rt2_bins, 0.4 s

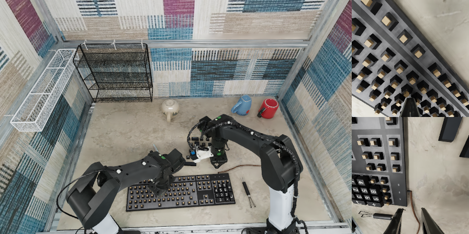R 279 -118 70, -17 -5 -98, 99 2 -17, 26. L 182 120 29, -3 2 -100, 74 -68 -3, 0. Camera -117 55 899, 63 0 -78, -2 -100 -2

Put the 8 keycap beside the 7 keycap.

0 78 118 122 130 130 134 181 128 128 128 128 128 128 255
